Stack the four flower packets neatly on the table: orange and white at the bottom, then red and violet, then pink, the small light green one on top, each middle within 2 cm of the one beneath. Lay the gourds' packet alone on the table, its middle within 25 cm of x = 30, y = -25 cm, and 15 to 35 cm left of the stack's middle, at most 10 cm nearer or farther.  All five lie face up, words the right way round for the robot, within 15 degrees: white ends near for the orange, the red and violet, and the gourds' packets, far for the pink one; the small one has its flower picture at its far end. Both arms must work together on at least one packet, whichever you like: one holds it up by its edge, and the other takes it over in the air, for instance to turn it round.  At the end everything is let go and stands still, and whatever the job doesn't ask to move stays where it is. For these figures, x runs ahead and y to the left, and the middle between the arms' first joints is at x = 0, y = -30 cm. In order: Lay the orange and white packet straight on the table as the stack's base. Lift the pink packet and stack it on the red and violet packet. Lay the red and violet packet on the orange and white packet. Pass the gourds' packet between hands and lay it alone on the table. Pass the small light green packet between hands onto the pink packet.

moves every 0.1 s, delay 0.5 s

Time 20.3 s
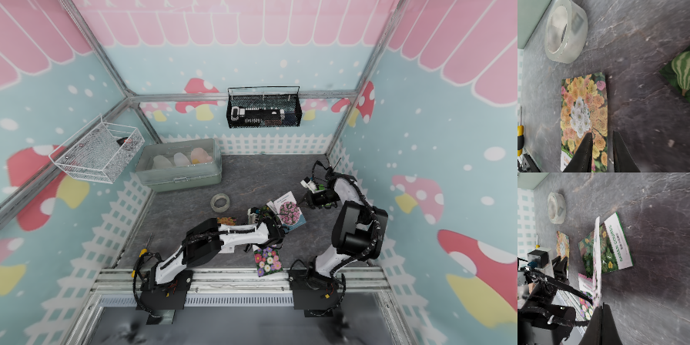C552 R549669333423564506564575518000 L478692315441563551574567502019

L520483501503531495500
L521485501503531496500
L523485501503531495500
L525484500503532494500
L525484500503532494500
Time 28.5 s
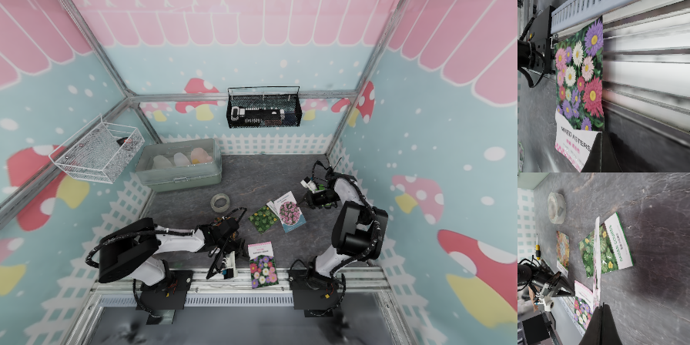C552 R549669333424564506564575518000 L490694278570563465429569483000

L493505497499498505500
L494504499500498504500
L496503500500498503500
L497502500
hold
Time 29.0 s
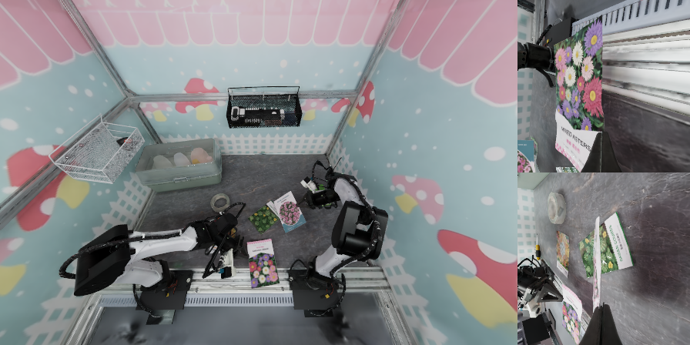C552 R549669333424564506564575518000 L490686279569563464429569483000

hold
hold
L499501498
L499501498
hold
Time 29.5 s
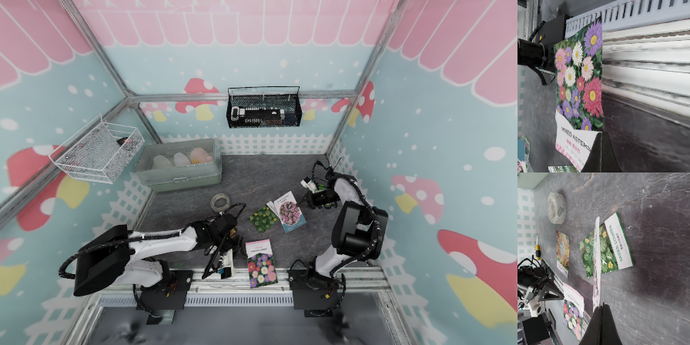C552 R549669333424564506564575518000 L489687279568565465427566481000

hold
hold
hold
L500496501500496500500
L500493503500492500500
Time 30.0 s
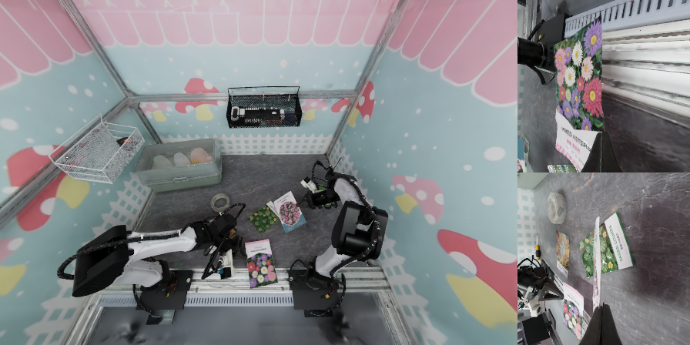C552 R549669333424564506564575518000 L488687279567565466427565481000

L499487506500484500500
L499482509500478500500
L499482512499473500500
L500484515499470500500
L499488517499468501500
L499490518499467501500
L499490519499467501500
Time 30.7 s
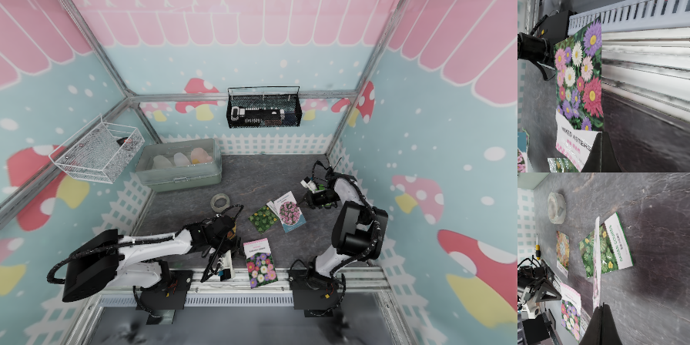C552 R549669333424564506564575518000 L487684278570566473429565473000

L499490520499466500500
L497491521499466500500
L496493520499465500500
L494494521499465501500
L494493521500465500500
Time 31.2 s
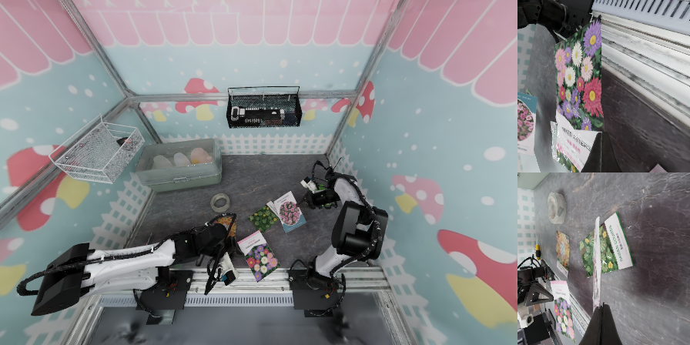C552 R549669333424564506564575518000 L487679280574567496440564451000

L494491522500465500500
L497486522501465498500
L498485522501465498500
L497488521501465498500
L495491520502465499500
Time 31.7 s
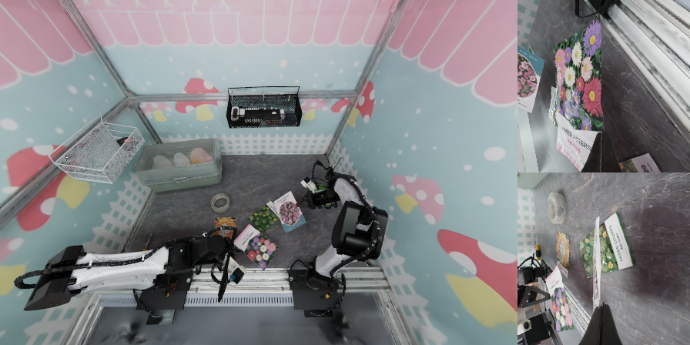C552 R549669333424564506564575518000 L485678283569569522459561432000

L494492520502465499500
L494492519502465499500
L493492519502465499500
L492493518502465499500
L491495517503466500500
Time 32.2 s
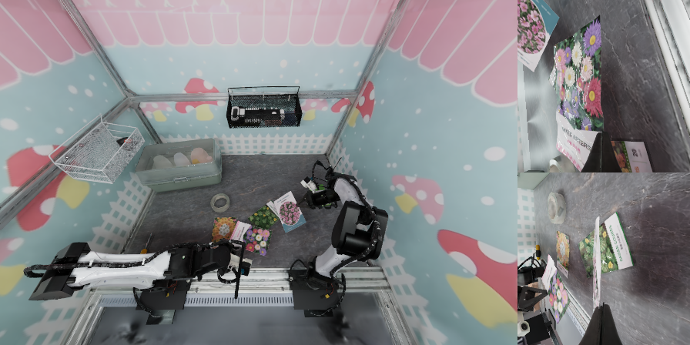C552 R549669333424564506564575518000 L485676287558570542483560422000

L490496516503466500500
L490497515503467500500
L489497515504467501500
L488498514504467501500
L487499514504467502500
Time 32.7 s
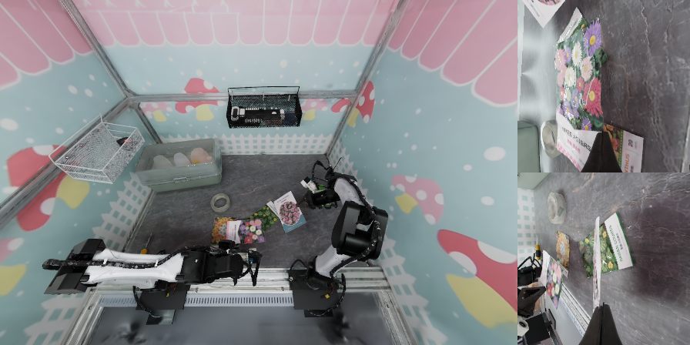C552 R549669333424564506564575518000 L483675292535572560515559421000

L486500514504468502500
L485500514504468503500
L484501514504468503500
L484502514504468504500
L484503513504469505500
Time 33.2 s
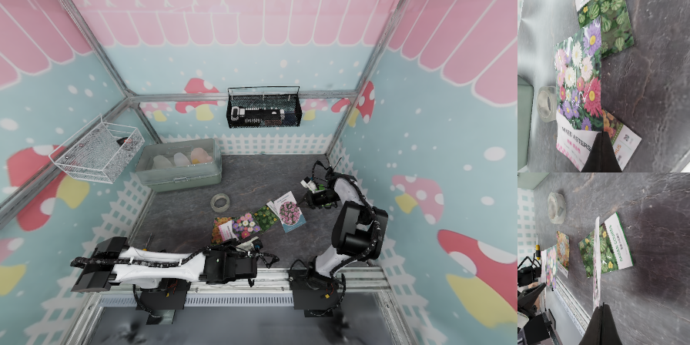C552 R549669333424564506564575518000 L482676295510573567543558431000

L484505511502469505500
L483507509501470505500
L482509508501470506500
L482510507500470507500
L483513507500470507500
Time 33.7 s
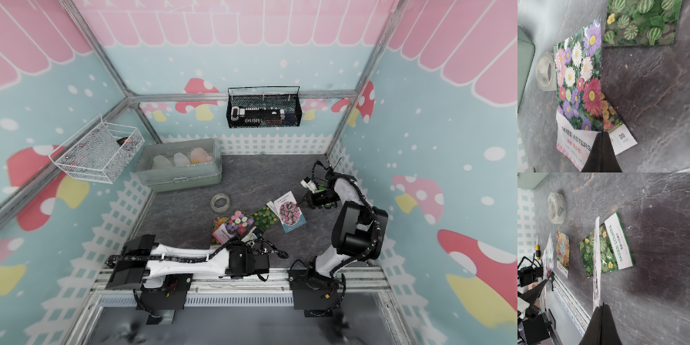C552 R549669333424564506564575518000 L481677299484573567566558452000

L483515506499470507500
L483516504499476507500
L485516502500482507500
L487514501500488507500
L490511501500492507500
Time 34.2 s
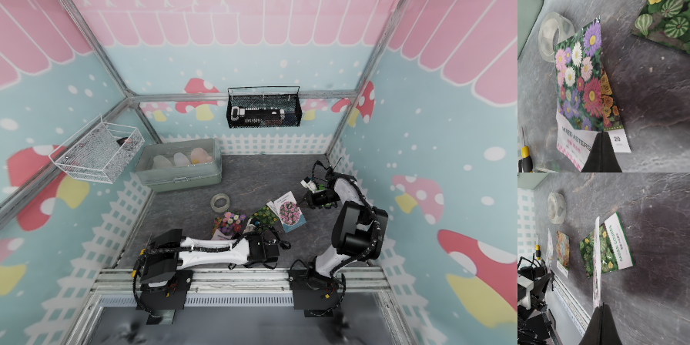C552 R549669333424564506564575518000 L478682303461574556579557479000

L491507502500495507500
L492507503500497507500
L492507503500498506500
L492509504500499507500
L492511504500499506500
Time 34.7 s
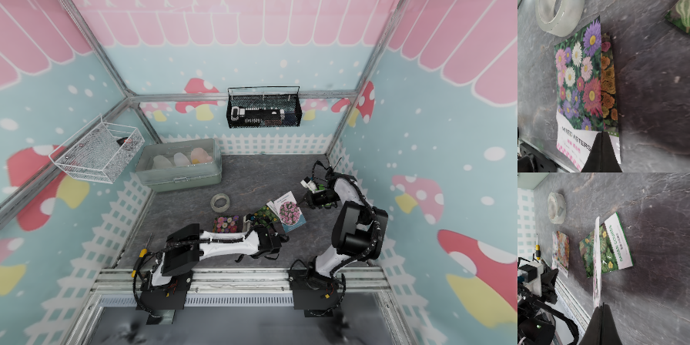C552 R549669333424564506564575518000 L475688304449574545582558497000

L492511504500499507500
L491509504500499507500
L491507504500499507500
L491505504500500507500
L491505503500500507500
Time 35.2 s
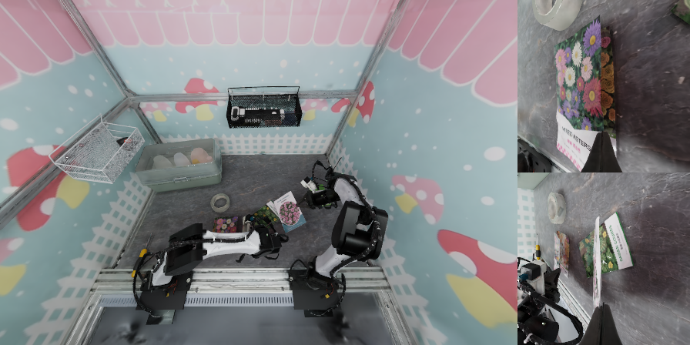C552 R549669333424564506564575518000 L475690303449574544582558499000

L491505503499500507500
L491504503500500507500
L493501503500500505500
L495498501500501504500
L496496501
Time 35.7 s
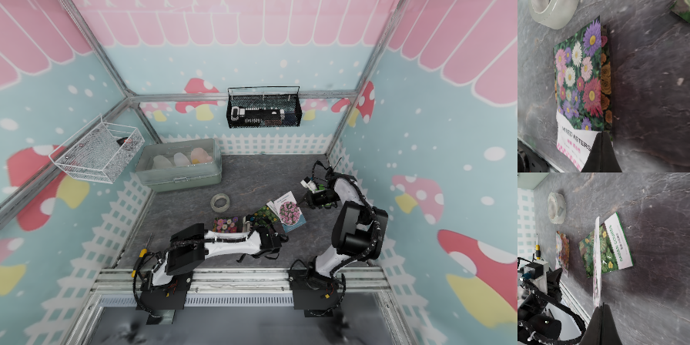C552 R549669333424564506564575518000 L475691304448574543582558499000

L498497501
L499498501
hold
hold
hold
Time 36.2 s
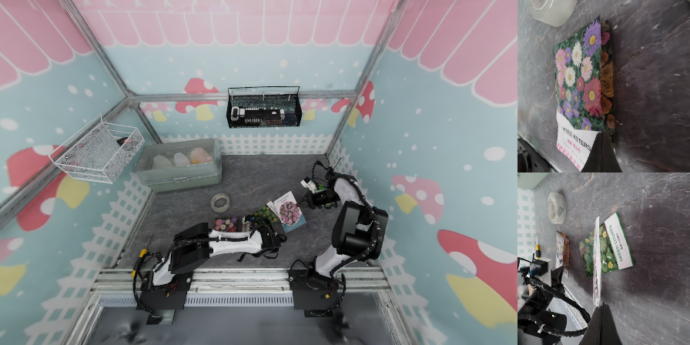C552 R549669333424564506564575518000 L473693304444572542579561499000

hold
hold
L501502500500500500520
L501505500500500500520
L502507500500500500515
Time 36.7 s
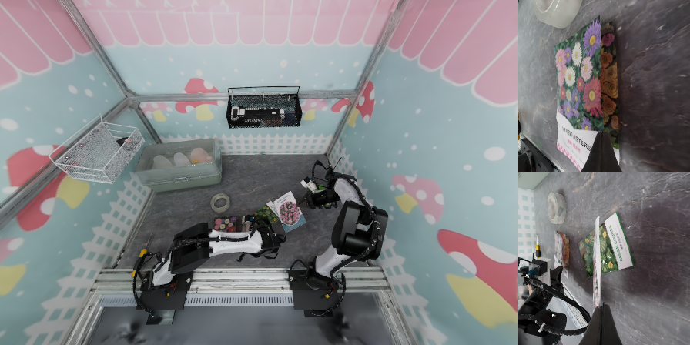C552 R549669333424564506564575518000 L473692304444571543578562499000

L504509500
L508505500
L512500500
L518488501
L520477500
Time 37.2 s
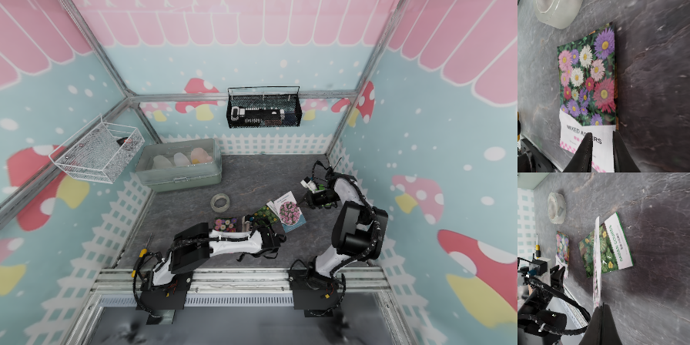C552 R549669333424564506564575518000 L473693304443570543578563499019

L510479501503498496500
L498484502505496495500
L485488506509492490500
L482483511514490483500
L485478516518488476507
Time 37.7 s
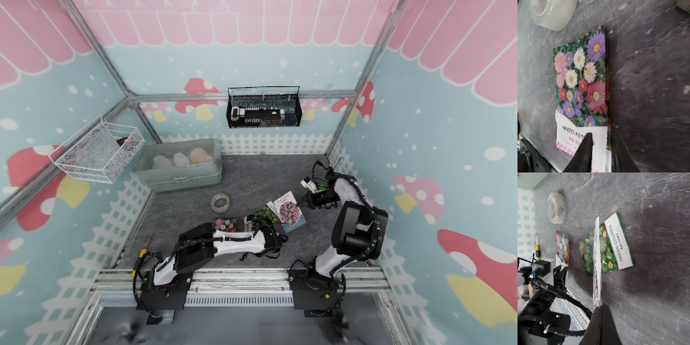C552 R549669333424564506564575518000 L477692305444571543578562499019

L489478521521487472507
L491482522522487472506
L491486522522487473500
L492486522522487472500
L492485523522487472500
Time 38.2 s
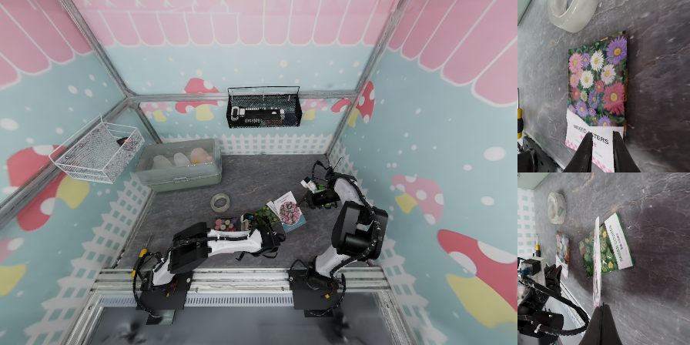C552 R549669333424564506564575518000 L470687306444570545580559509022

R490498500 L492485523522488472506
R479495500500502501500 L492484523523488472506
R466494499500504502500 L494486522521489473505
R458493500500505504500 L497486521520490475500
R457493503501507505500 L499486520518490477500
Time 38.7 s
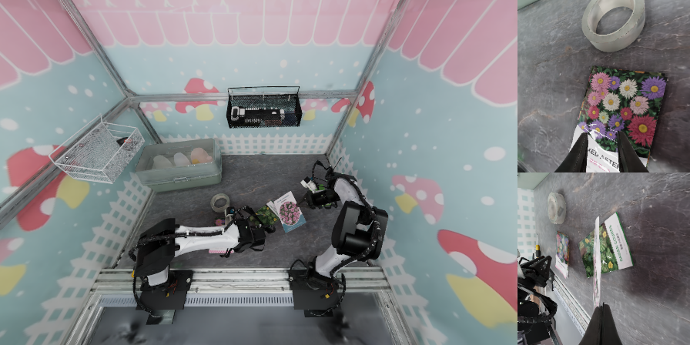C552 R549669333424564506564575518000 L460682312454570554589534531028

R457495506501508506500 L499487519518491478500
R456497506501509506500 L497487518517491478500
R456497507501509507500 L496486517517491479500
R456498507502510507500 L497485518518491478506
R456498507502510507500 L497485519518492478506
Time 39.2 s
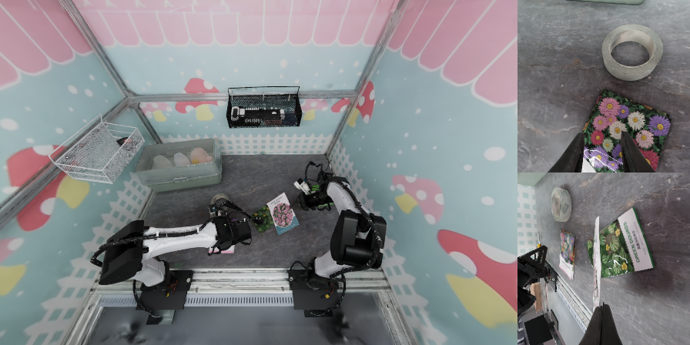C552 R537668329423564505564575517000 L452678318462568563588507547035

R457498507503510507500 L496485518517492479500
R457498508504510507500 L496484519518492479500
R458499508504511506500 L497483519518492479500
R459499508505512505500 L496484519518492479500
R459499508506512505500 L496483519518491479500
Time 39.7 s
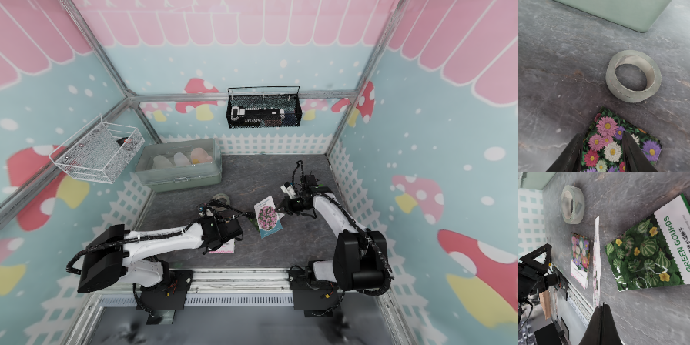C552 R519669325421561508561578511000 L445676321466564569583485554040

R459498508506513506500 L496483519518491478500
R459498508507513507500 L496483519518492479500
R459497507507513507500 L495482519519492479500
R458497506507513508500 L496481520519492478500
R459497505507513508500 L496480520519492479500
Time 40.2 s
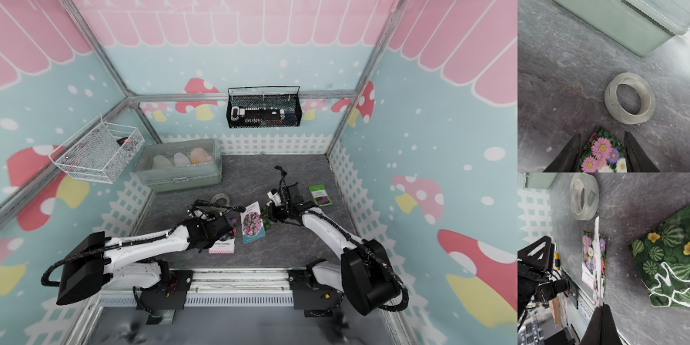C552 R502673319419558510558581507000 L439674325468558575573465558040

R460502504506513508500 L495480520519493479500
R460504502506513509500 L495479519519493479500
R461504502506513509500 L495479519519493480500
R466508504507513510500 L493477521521492478500
R472509507507512510500 L491477522523492477500
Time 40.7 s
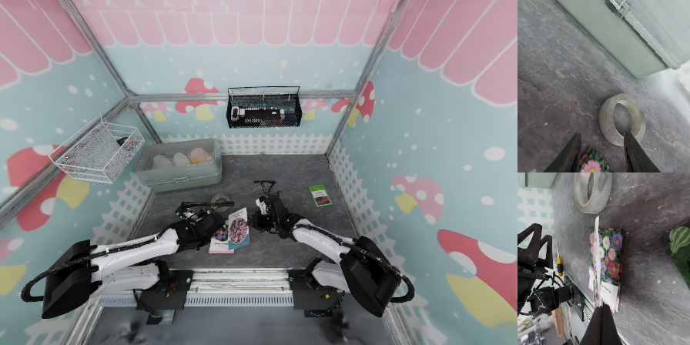C552 R487677312418555515556582504000 L432673329468552580559445559040

R481504512507511509500 L495478519520494481500
R488501514506509508500 L496475521521494480500
R494502514505508507500 L496473522522494479500
R496502512504506506500 L495476519520495481500
R496499510504505505500 L497477517519496482500
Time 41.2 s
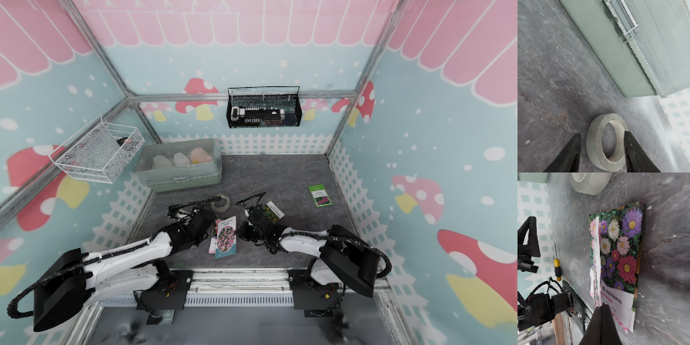C552 R474686305418554519555583502000 L425673333467544583542428555040

R498498509503505503500 L500476516519498482500
R498497509503505503500 L500477516518498483500
R498497508503505503500 L501479515517499484500
R498497508503505503500 L504480514515500485500
R498497507503504502500 L504482513514500485500
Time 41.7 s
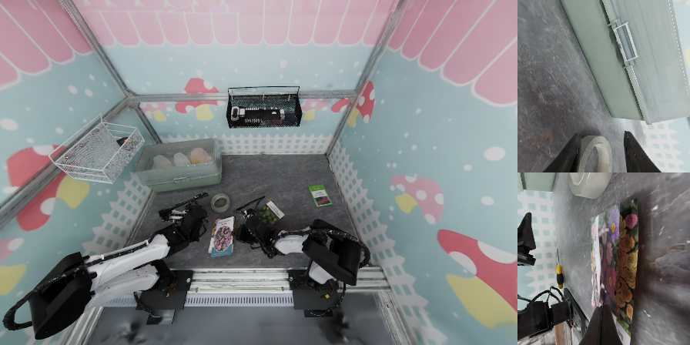C552 R472689306416549524551586502000 L419671337463536586526416547040

R498497505502502502500 L503482512514500485500
R498497503 L502483512514500485500
R499497501 L504484511513501487500
R499498500 L506484509511502489500
L508484508510503490500
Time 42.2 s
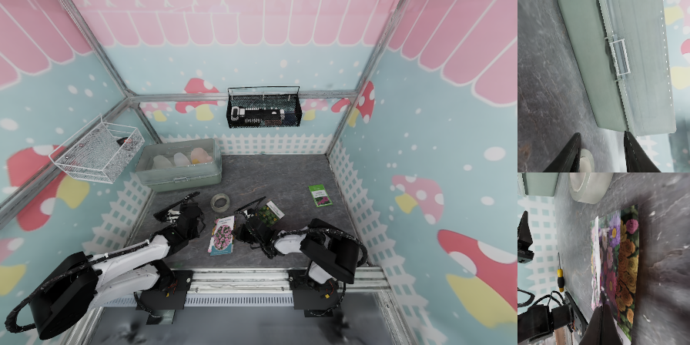C552 R472689308417548527550586501000 L416670339461531587515409539040

L508484507510503491500
L508485507509503491500
L508485507509503492500
L507486506508503493500
L505488505506502494500
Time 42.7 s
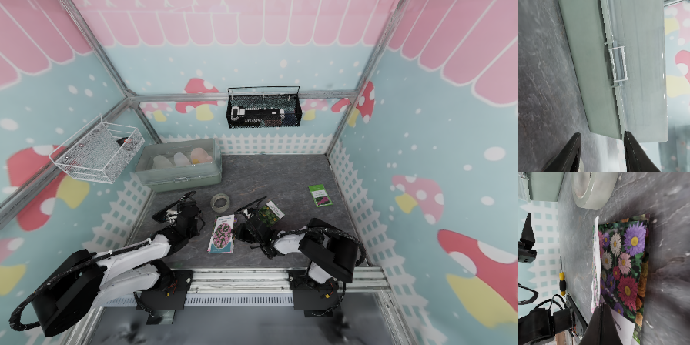C552 R471688308417547529549587502000 L414669340460529587510407535040

L503491503505501496500
L501494501503500498500
L501495501
hold
hold
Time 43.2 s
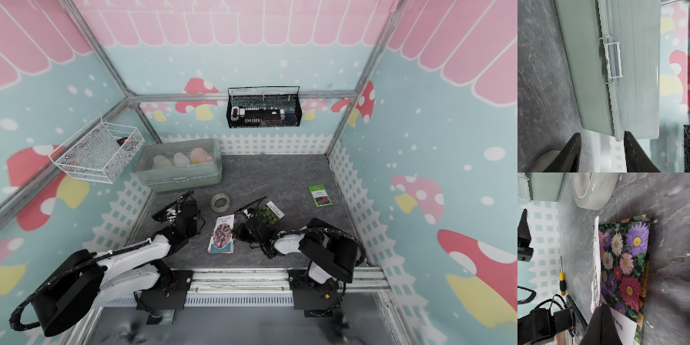C552 R471688308417547529549587502000 L415668342463527589506405531040

hold
R497501503
R493502505
R493507505500500494520
R493511505501500488520
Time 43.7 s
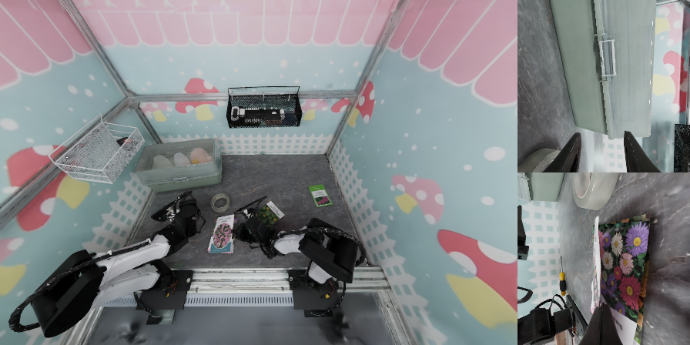C552 R471688308417547529549587502000 L416666342464525590503404527040

R497516503501500483515
R502523502501500479500
R511520501500501477500
R516512501500501476500
R519496501500501482500
R521481501501501488500
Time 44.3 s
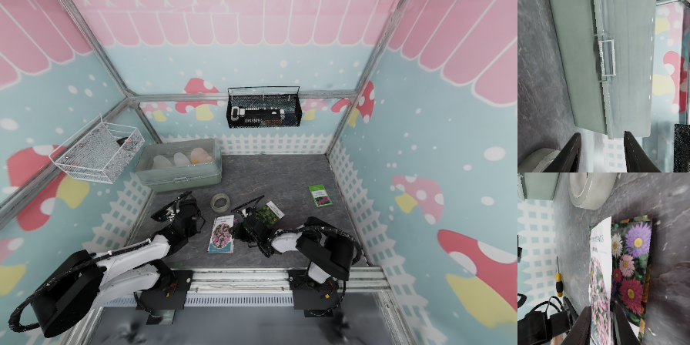C552 R469689309418550528553585502019 L416666342464525590503404527040

R525478507501498491500
R527481514501495490500
R532486521500491488500
R535488521499486488500
R534488517498483488500
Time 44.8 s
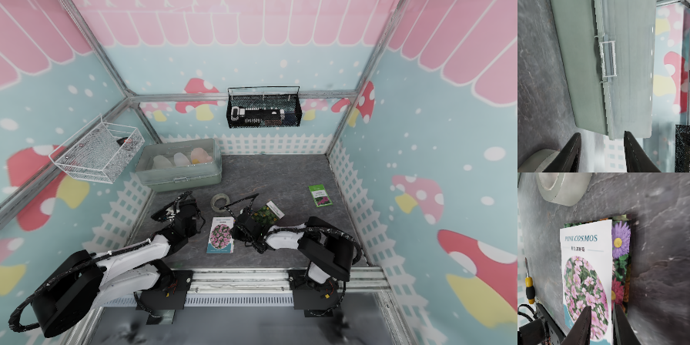C552 R472691309431568527571571502019 L416666342463525590504404528040

R534489514497480489500
R534490512496478490500
R533494509495479491500
R535501507492478491500
R536504505490476492500
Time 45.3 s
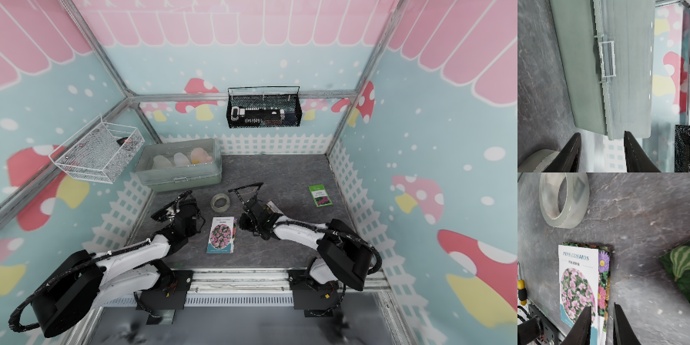C552 R484685320438575525578562506019 L416666342463525590503404528040

R532502504490477493500
R533501504490477496500
R533501502490476498500
R530502500489478499500
R532504501489478501500
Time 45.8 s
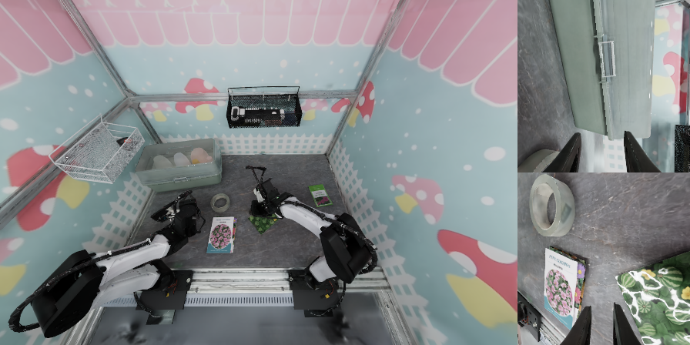C552 R496681329442580513581556518019 L416666342463525590503404528040

R533504500488477503500
R529503498488479504500
R529505497488481506500
R524504492489482507500
R521504492489484508500
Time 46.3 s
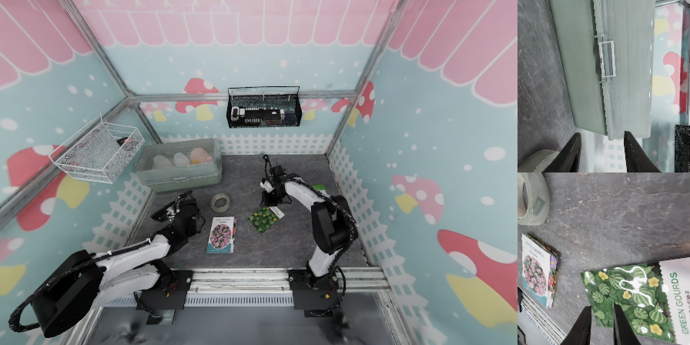C552 R509682339446584494579553532019 L416666342463525590503404528040

R516502491490487508500
R512499490491490507500
R508498489491492507500
R506498490491493506500
R505499491491495506500
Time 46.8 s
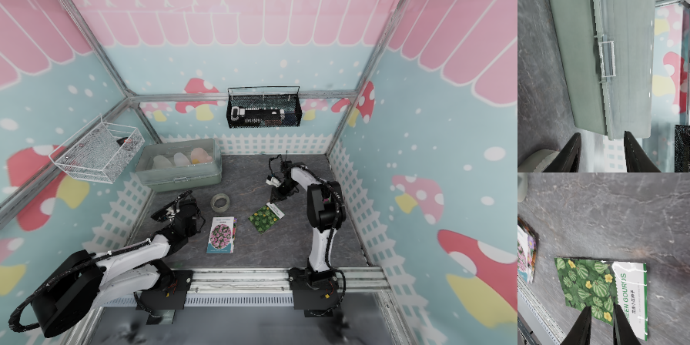C552 R523686347447581476569558544019 L416666342463525590503404528040

R505499490491496506500
R504499490491497505500
R504498491492497505500
R503498492492498505500
R501496490492499505500
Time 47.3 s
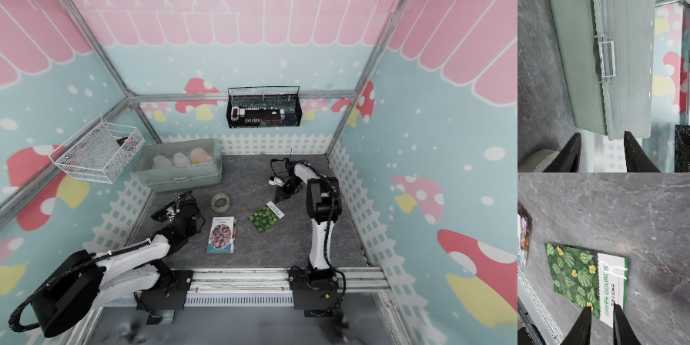C552 R528689348446578469561562549019 L416666342463525590503404528040

R500495489492500504500
R498494489492500504500
R497494489492500503500
R497494489492501503500
R497494490492501503500
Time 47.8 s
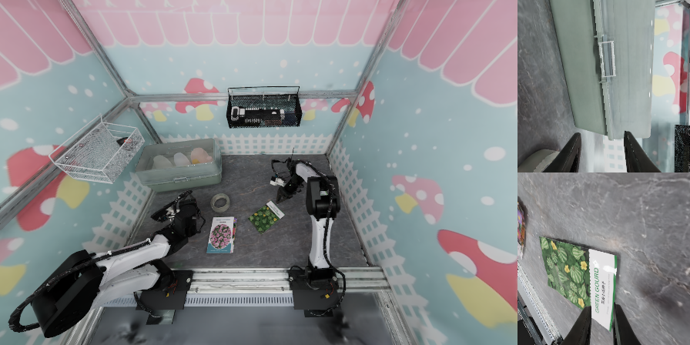C552 R530691349446577466558564551019 L416666342463525590503404528040

R498495490492501503500
R499496492494501502500
R500497494496500501500
R500497496
R500499498
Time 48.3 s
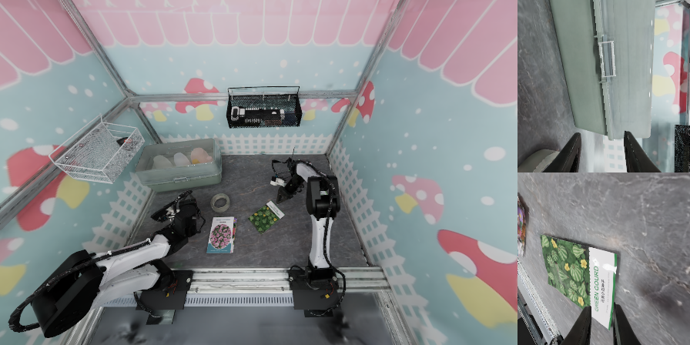C552 R530690348445576464557565550019 L416666342463525590503404528040

hold
hold
hold
R502509500501501500500
R503518499501502500500
